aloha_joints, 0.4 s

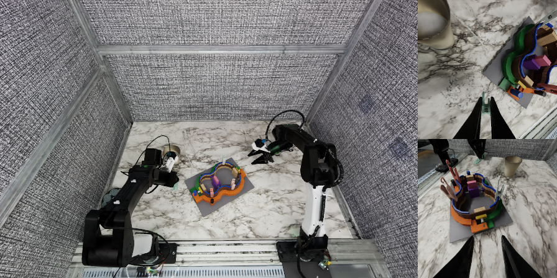R joints 2 129 101 -75 -57 -106, 386 -145 106, -16 83 -53, 98 19 1, 43. L joints -3 76 46 -38 22 10, 282 226 99, 34 -40 -85, -36 -89 28, 13. Camera -127 75 880, 64 -1 -77, -1 -100 0
[-0.049, 1.321, 0.805, -0.656, 0.387, 0.177, 0.14, 0.039, 2.250, 1.763, -1.314, -0.988, -1.847, 0.47]

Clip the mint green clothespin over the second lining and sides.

[-0.097, 1.246, 0.662, -0.248, 0.583, 0.240, 0.00, 0.039, 2.250, 1.763, -1.314, -0.988, -1.847, 0.48]
